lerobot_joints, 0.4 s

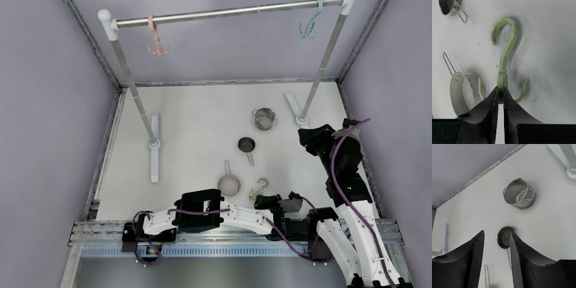R joints 6 32 36 -15 1 42, 271 -256 267, 97 9 -22, -8 -75 -65, 29. L joints -92 134 97 -49 -59 -28, 117 -119 49, 84 -9 -53, -49 -52 -70, 6. Camera -164 15 973, 49 4 -87, 0 -100 -4
{"right_j1.pos": 5.8, "right_j2.pos": 31.7, "right_j3.pos": 35.9, "right_j4.pos": -15.4, "right_j5.pos": 0.8, "right_j6.pos": 41.8, "right_grip.pos": 32, "left_j1.pos": -92.5, "left_j2.pos": 133.6, "left_j3.pos": 97.2, "left_j4.pos": -49.2, "left_j5.pos": -58.8, "left_j6.pos": -28.3, "left_grip.pos": 7}

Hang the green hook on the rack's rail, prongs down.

{"right_j1.pos": 5.8, "right_j2.pos": 31.7, "right_j3.pos": 35.9, "right_j4.pos": -15.4, "right_j5.pos": 0.8, "right_j6.pos": 41.8, "right_grip.pos": 33, "left_j1.pos": -90.3, "left_j2.pos": 121.8, "left_j3.pos": 94.9, "left_j4.pos": -48.7, "left_j5.pos": -53.8, "left_j6.pos": -27.4, "left_grip.pos": 0}
